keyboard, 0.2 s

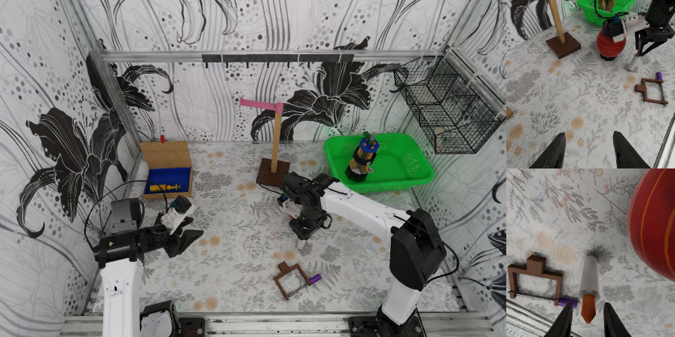R 158 809 394, 0 100 0, 76 0 65, 32. L -163 681 350, 65 56 52, 62 0 -78, 44. Camera 919, 0 78 63, 100 0 0

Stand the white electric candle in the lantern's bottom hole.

-
